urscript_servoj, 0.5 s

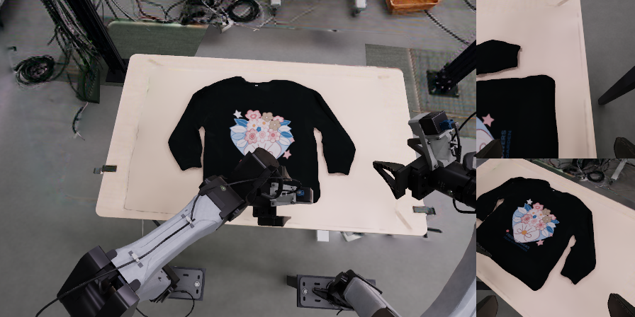R joints -31 75 89 -80 -44 -55, 279 -260 345, 62 44 -65, 57 -82 -1, 91. L joints -43 82 53 -24 27 41, 217 -72 169, 10 -70 -70, -99 -1 -14, 91. Camera 56 45 880, 34 1 -94, 6 -100 1
servoj([-0.5431, 1.3024, 1.5585, -1.3895, -0.7734, -0.9627]) # right
rq_move(4) # right
servoj([-0.7422, 1.4280, 0.9314, -0.4121, 0.4647, 0.7122]) # left
rq_move(3) # left

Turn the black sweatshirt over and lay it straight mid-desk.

rq_move(0) # right
servoj([-0.7385, 1.4352, 0.9354, -0.4207, 0.4671, 0.7156]) # left
rq_move(1) # left
